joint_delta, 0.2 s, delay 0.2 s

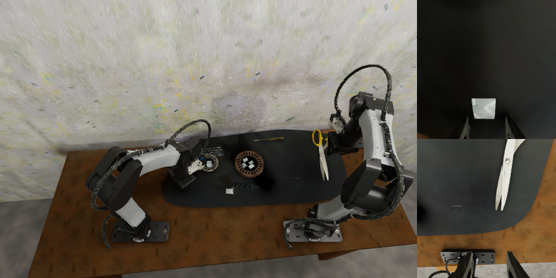R joints -19 85 79 -85 0 -19, 230 -389 177, 0 1 -100, 0 -100 -1, 37. L joints -38 90 47 -48 0 12, 185 166 17, -2 2 -100, -77 -64 1, 39. Camera -200 49 929, 55 1 -84, 0 -100 -2

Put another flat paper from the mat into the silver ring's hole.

R500500500500500500501 L502511493534501502495
